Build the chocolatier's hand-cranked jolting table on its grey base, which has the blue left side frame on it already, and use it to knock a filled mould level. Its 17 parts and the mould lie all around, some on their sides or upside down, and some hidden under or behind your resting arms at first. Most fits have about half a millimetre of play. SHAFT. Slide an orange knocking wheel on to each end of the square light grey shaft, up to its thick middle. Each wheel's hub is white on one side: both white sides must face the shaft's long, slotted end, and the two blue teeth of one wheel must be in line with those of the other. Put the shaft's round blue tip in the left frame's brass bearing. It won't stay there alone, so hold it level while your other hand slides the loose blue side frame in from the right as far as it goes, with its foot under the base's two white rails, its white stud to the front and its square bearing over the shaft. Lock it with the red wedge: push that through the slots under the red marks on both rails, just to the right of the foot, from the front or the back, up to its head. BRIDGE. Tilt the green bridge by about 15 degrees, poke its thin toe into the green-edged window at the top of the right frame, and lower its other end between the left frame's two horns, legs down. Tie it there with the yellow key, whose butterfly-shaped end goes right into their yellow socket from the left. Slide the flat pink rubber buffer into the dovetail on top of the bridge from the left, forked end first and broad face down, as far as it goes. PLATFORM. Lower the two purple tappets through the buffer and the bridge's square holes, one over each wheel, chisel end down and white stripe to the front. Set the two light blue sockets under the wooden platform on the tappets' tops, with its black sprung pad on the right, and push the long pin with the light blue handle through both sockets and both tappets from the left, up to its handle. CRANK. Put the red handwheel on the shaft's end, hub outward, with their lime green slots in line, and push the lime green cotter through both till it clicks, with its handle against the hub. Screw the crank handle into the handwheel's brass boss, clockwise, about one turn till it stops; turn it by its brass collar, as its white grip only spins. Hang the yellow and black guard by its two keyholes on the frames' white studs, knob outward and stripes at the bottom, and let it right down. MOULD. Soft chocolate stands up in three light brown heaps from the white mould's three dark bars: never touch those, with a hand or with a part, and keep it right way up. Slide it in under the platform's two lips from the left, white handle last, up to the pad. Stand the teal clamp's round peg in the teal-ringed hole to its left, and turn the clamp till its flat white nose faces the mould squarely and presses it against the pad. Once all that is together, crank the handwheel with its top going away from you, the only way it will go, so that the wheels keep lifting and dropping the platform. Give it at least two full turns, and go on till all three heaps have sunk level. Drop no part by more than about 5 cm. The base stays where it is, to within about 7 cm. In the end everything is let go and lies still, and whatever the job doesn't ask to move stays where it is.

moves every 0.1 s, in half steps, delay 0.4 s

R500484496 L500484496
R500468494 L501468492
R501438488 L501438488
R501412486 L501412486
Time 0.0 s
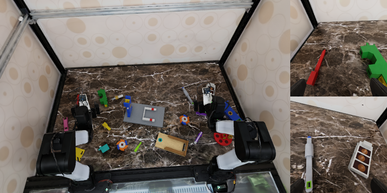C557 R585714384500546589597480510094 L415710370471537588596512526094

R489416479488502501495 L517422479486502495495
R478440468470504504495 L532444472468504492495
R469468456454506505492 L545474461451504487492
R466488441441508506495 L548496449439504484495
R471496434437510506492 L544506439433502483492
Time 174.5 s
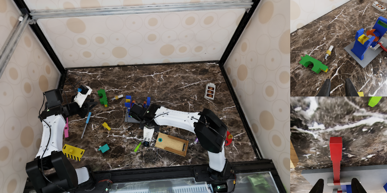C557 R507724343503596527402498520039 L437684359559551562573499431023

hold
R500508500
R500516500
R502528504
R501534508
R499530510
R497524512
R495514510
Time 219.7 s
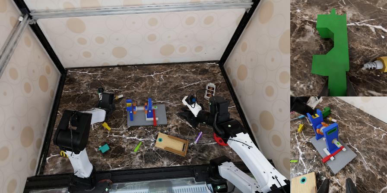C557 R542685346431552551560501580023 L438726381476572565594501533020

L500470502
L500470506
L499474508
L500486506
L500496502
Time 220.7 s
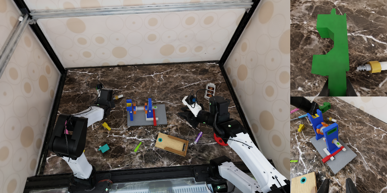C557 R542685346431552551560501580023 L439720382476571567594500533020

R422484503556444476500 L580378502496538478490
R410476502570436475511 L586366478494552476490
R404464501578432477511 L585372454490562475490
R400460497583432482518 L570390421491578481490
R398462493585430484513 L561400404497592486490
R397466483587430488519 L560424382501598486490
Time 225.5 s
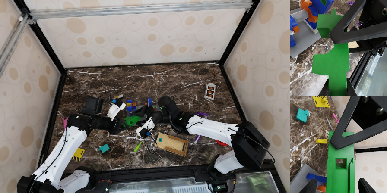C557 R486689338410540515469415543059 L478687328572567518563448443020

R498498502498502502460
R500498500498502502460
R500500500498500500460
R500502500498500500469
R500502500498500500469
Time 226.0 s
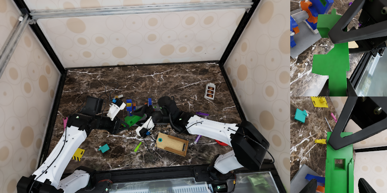C557 R485688339409539515471415543040 L478687328572567518563448443020

R500502500498500500469
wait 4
L500502500500500502514
L500502500500500500513
L500500500500500500511
R502496498
R502492498
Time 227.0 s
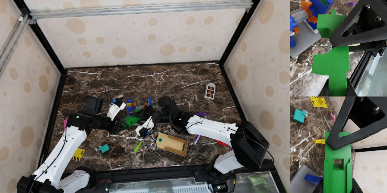C557 R485688339409539516471415544032 L478687328572567519563448443020

R502492498
R502492498 L494498498
R502492498 L488492495
R502492498 L471474490
R500492498 L453460483
R500492498 L461466479
R500492500 L482484473492506497500
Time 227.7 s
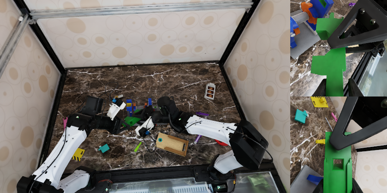C557 R485689339410540515471416546032 L477686328572567520563449442032

R500494500 L498500470490508497500
R500496500 L502500474492504497500
L501498482492502495500
L501498486494502496500
L501496488496502496500
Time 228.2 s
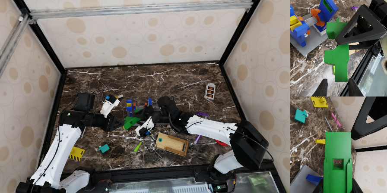C557 R485689339409539515471415544032 L472682328570568521565451442032

L501496492
L500498496
hold
hold
hold
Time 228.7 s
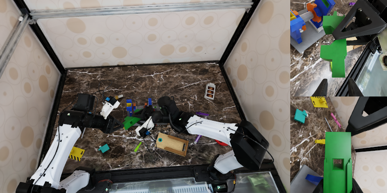C557 R485689339409539515471415544032 L472682326572568518563448442032

hold
R495496516486504497490 L496502506504498500500
R492494530472508494490 L489502511508498501500
R487490545455514491490 L481504521514498501500
R490506559437520486490 L476508528520498499500
R498526558427522481490 L469510536526498500500
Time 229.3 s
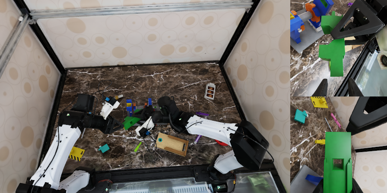C557 R485688338409539515470416545032 L472681326572567518563448442032

R503536548421522478490 L465512540532500502500
R509536541417524478490 L450508549544500505500
R511532539417524480490 L438508556554498508500
R519528541409528480490 L411508562565496517500
R525526544403532479490 L395506567576496525500
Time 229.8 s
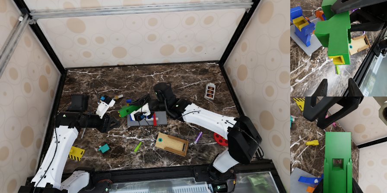C557 R482680350411544513475430567032 L466682331571565528566454440032

R529536538403532479490 L408502556568500527500
R532548526405532479490 L431500541558504526500
R526568506425522483490 L466496526539508519500
R517578491447512486490 L487498515525508512500
R507568484465504490490 L499498508514506507500
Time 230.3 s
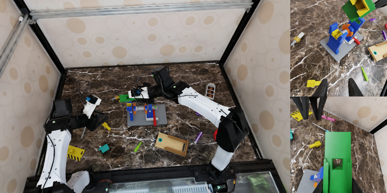C557 R483676363416554507487467594032 L447684341561557555574482435032

R503556486476502492490 L502502506508504503500
R503550492480500493490 L502504504
R503550492482500493490 L502506504
R503548492482500493490 L502506502
R502548494482500493490
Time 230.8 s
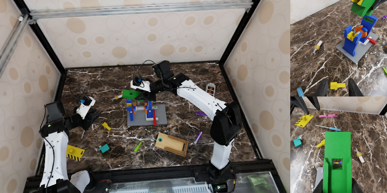C557 R486680364419558501495492600032 L443683344559552562573499432032

R504544494484500493490
R504530496490500495490
R504512498
hold
R500494502
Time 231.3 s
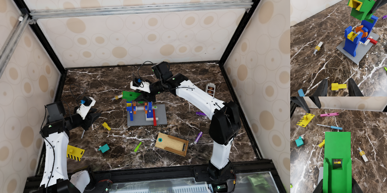C557 R486684363420560497494497600032 L443684344559551562573500431032

R500494500
R500496500
R500496500
R500496500
R500494502
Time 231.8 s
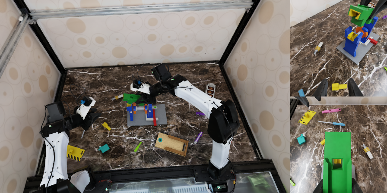C557 R487687363421561495494500600032 L443684344559551562573500431032

R498494502
R500494502
R500494502
R500494502
R498494502
R500494502
R500494502
R500494500
R500496500
R500504500
R502514502502502502490
R502522500
R504522500
R502510502
R502506504
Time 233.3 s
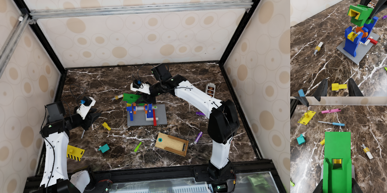C557 R487687363421561496495499600032 L443684344559551562573500431032

R502506502
R504508502
R504504500
R504502500
R506500498
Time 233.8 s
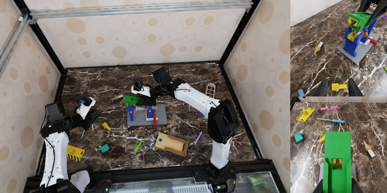C557 R488692363421561496495500600032 L443684344559551562573500431032

R506498498
R506496498
R506496498
R504494498
R504494498
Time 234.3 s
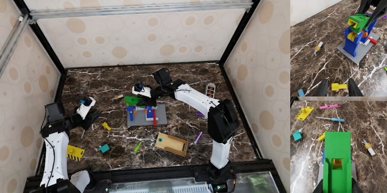C557 R488694363420560496495500600032 L443684344559551562573500431032

R502494498
R502494498
R502494500
R502494500
hold
hold
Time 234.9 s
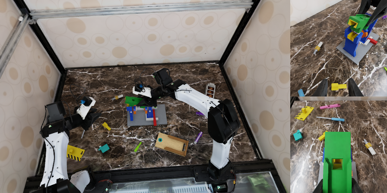C557 R489694363420560496496500600032 L443684344559552562573500431032

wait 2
R502502500
R506502500
R510502501
R514504499
R514504499
R514506499
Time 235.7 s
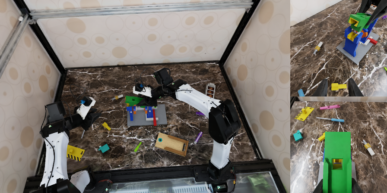C557 R489693363420560497495499600032 L443684344559552562573500431032

R510506499
R508506499
R506504500
R504504500
R502504500
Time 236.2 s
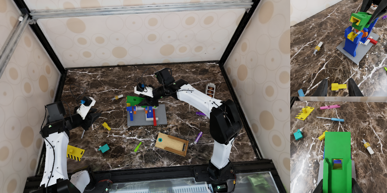C557 R491693363420560497495499600032 L443684344559552562573500431032

R502504498
R502504498
hold
R502504500498500496490
R500506500499500492490
R500506500499500488490
R498508502501500484490
R496512502501502480490
R498514504500502478490
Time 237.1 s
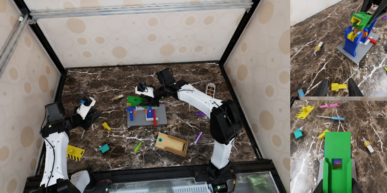C557 R492694363420560496495499600032 L443684344559552562573500431032

R498514504500502478490
R500514504498502478490
R500516504500502478490
R500516504500502478490
R500516504500502476490
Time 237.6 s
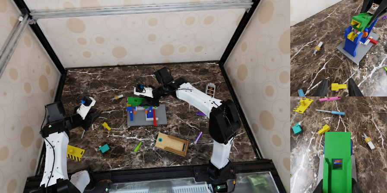C557 R492695363426567497495499600032 L443684344559552562573500431032

R500516504500504476490
R502516504500504476490
R502516502502502476490
R502516502500502476490
R502516502500502474490
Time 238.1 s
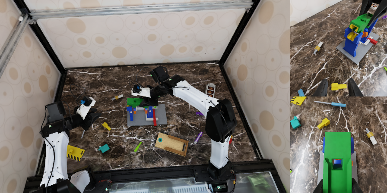C557 R492696363434575497495499600032 L443684344559552562573500431032

R504516502500502474490
R504516502502502474490
R504514502502502478490
R504512502501502482490
R504510502501502486490
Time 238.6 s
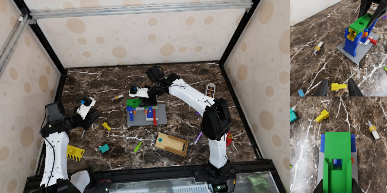C557 R492698363443582497495500600032 L443684344559552562573500431032

R502510502501502486490
R502510502501502488490
R502508502501502488490
R502508502501502492490
R502506502
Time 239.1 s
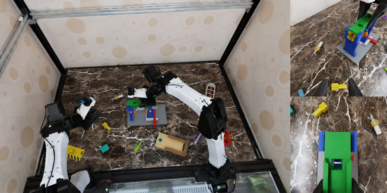C557 R492699363448586498495499600032 L443684344559552562573500431032

R502506502
R502504502
R502504502
R502504502
R502504502
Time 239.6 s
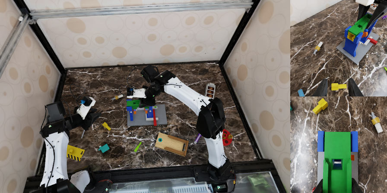C557 R492699363451587498495499600032 L443684344559552562573500431032

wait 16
R500504500500500498514
R500502500500500500511
R504496500500500500510
R500484494496498506500
R511460491493496508500
R521436491493496508500
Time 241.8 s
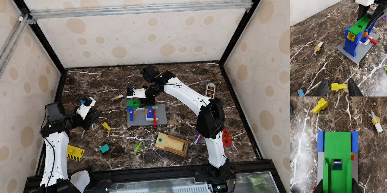C557 R494700365455589501496497600043 L443684344559552562573500431032

R517440493495496510500
R509458489495494510500
R501474488495494510500
R497474490497494512500
R495472490499494512500
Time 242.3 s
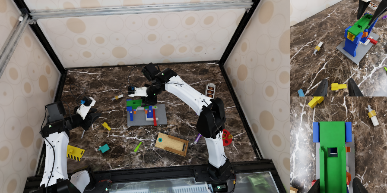C557 R497695365456590501498498600042 L443684344559552562573500431032

R493474491499492512500
R493474491499494512500
R493474491499494512500
R493476491499496510500
R494482494500498506500
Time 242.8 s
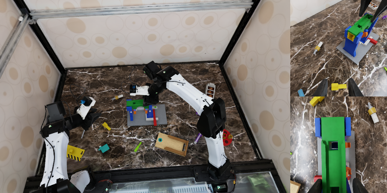C557 R498695365457590500498499600042 L443684344559552562573500431032

R496492498
hold
R500506500
R500506500
R500506500
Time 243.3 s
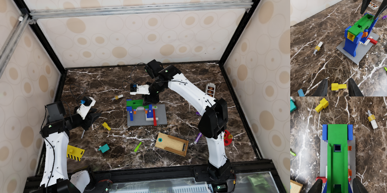C557 R497691364452588498495499600042 L443684344559552562573500431032

R500506500
R500506500
R500506502
R500506500
R500506500
R500506500
R500506502
R500506502
R500506502
R500506500
R500506502 L504518502499508516500
R500504502 L510538505496518532500
R500504502 L516568505494534558500
R500504502 L514582505494546580500
R500504502 L506582500498556592500
R500504500 L496580496499562596500
R500504500 L487574491499566596507
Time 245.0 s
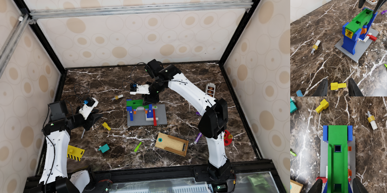C557 R497691364452588498495499600042 L446689344559559555566503425032

L481570489499570594507
L477558488500574592507
L473548488498576590500
L473538490498580588500
L470530492496582586500
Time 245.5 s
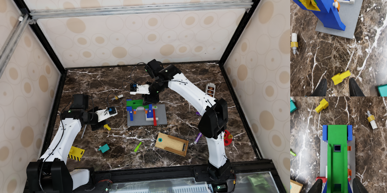C557 R497691364453588499495499600042 L452706343539587531522524405038

L470522494494582584500
L468514498492584584500
L466520504494562564500
L463528507497540546500
L465518508498520528500
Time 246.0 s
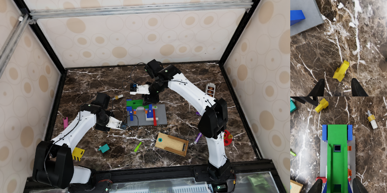C557 R497692364453588498495499600042 L453715340504598518461518410040

L476510504499510518500
L482504503499506512500
L486502499499504510500
L486502499499504508500
L486502497497502508500
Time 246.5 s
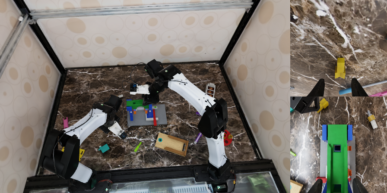C557 R497692364453588498495499600042 L451719341484597517436503424040

L488502497498502506500
L490502495
L492502495
L494502496
L496502496
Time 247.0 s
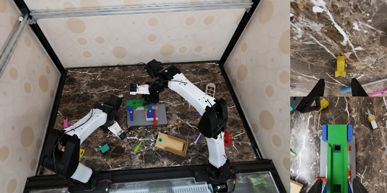C557 R497692364453588498495499600042 L450720341483597518434502425040

L498500496
L498500496
hold
hold
hold
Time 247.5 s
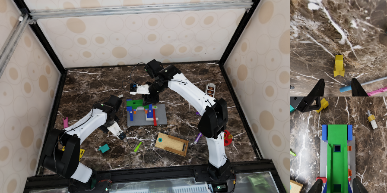C557 R497692364453588498495499600042 L449720341482597517434501425040

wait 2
L504500494504484500500
L507502486506470500500
L510502477514444501500
L512500469518424501500
L510496467526410500500
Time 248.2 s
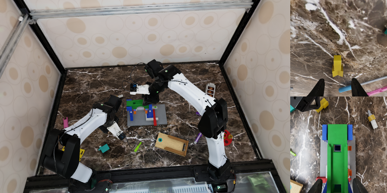C557 R497692364453588498495500600042 L449720341481597516435500424040

L508492468532400500500
L504492468538398501500
L504488472544398499500
L500486476548400499500
L497482480552402498500
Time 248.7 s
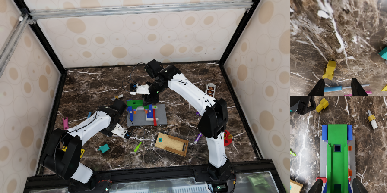C557 R497692364453588498495499600042 L451721335473595515469506405040

L497480488552408498500
L495480492554414498500
L492480497552422500500
L492482499552428500500
L490484503552432500500
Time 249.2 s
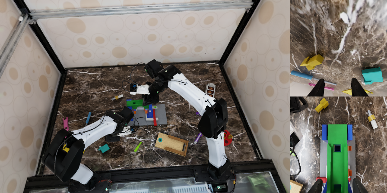C557 R497692364453588498495499600042 L451721329462591517523527407040

L490486503554434502500
L490486505558434502500
L489486507560432502500
L489486509566432501500
L489484509568434499500
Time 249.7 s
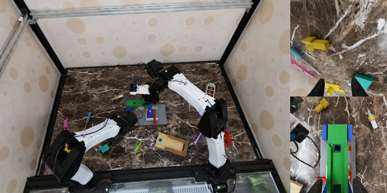C557 R497692364453588498495499600042 L450719328454586523558549435040

L493482512572438497500
L493482514573442495500
L497486516575444493500
L501490518577446491500
L509496521585446486500
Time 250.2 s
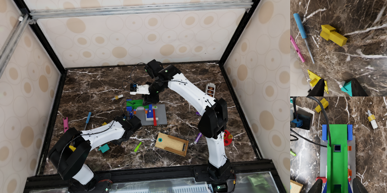C557 R497692364453588498495499600042 L449719328444577530576563481040

L516500525594444478500
L524506528602446471500
L530508530609448464500
L528510532605454461500
L526510532601460459500
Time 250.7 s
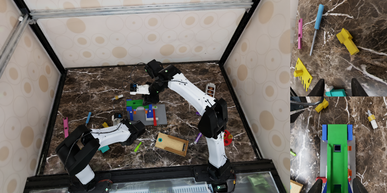C557 R497692364453588498495499600042 L450720329436566539577556532040

L510508535576472469500
L497506536552484480500
L496500530533494488500
L498494524522498496500
L505490518516502499500
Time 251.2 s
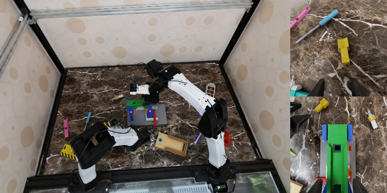C557 R497692364453588498495499600042 L454725332434554552568514572040

L505488514512502501500
L503488510510502501500
L503488510510502503500
L501490508508502503500
L502492506506502500500
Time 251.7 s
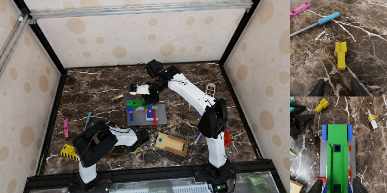C557 R497692364453588498495499600042 L453726334435552555565503576040

L504496504
hold
hold
hold
hold
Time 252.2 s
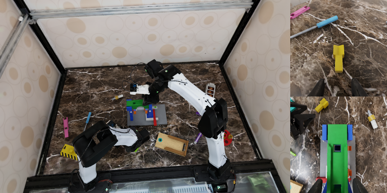C557 R497692364453588498495499600042 L453725336435549557566500575040

L487510511
L474522522
L466526530
L472524532
L486516531
L492512528
L494508522
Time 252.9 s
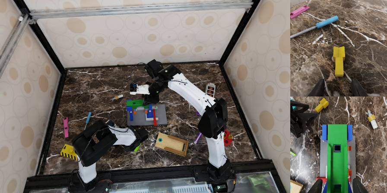C557 R497692364453588498495499600042 L449727337434550556565501576040

L497504518
L499502512
L500500506
L498500504
hold
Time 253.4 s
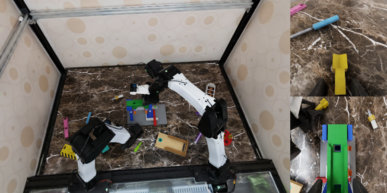C557 R497692364453588498495499600042 L446730341435550557566500576040

L496500502
hold
L498498500500498500460
L500498500502498500460
L500498500502498500480
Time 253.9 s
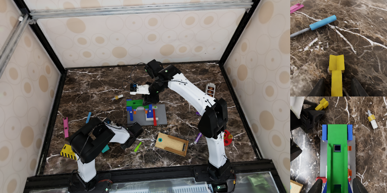C557 R497692364453588498495499600042 L447730342435550558566500575040

L500498500500498500487
L500498500500498500487
L500498500500498500487
L500490502
L502484502
